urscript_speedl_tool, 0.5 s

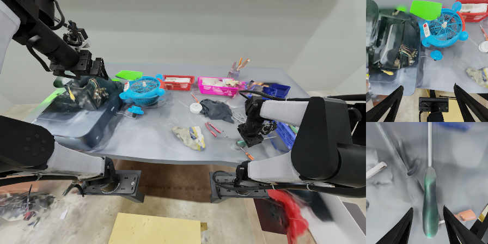R 330 516 310, 27 96 6, 21 0 -98, 54. L -317 235 393, 0 88 48, 100 -1 0, 92. Camera 542, 2 77 63, 100 -2 0

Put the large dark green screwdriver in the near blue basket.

speedl(in_tool([0.000, 0.001, 0.000, 0.00, 0.00, 0.00]), a=5) # right
rq_move(103) # right
speedl(in_tool([0.000, 0.000, 0.000, 0.00, 0.00, 0.00]), a=5) # left
rq_move(0) # left
